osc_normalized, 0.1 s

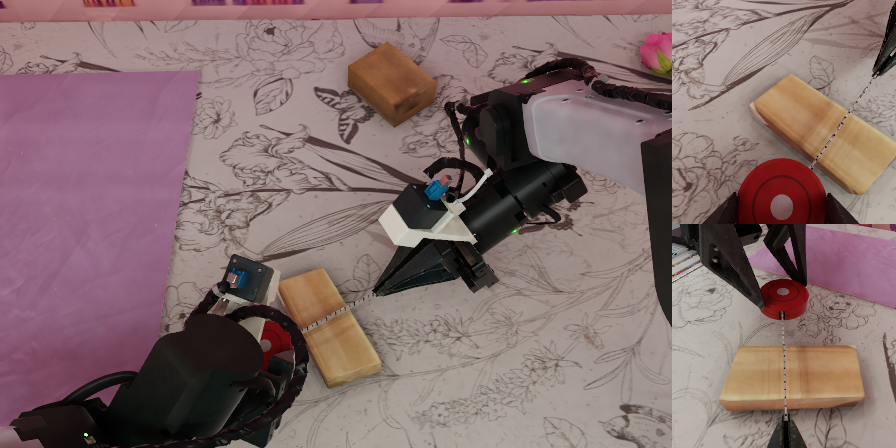R 327 -15 60, -44 80 -40, 87 49 1, 2. L 259 99 65, 69 -28 -66, -37 -93 0, 50. Camera -3 -1 703, 53 5 -85, 2 -100 -4

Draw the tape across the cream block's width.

[0.000, 0.000, 0.000, 0.000, 0.000, 0.000, 1.00, -0.001, -0.003, 0.000, 0.000, 0.000, 0.000, 0.80]
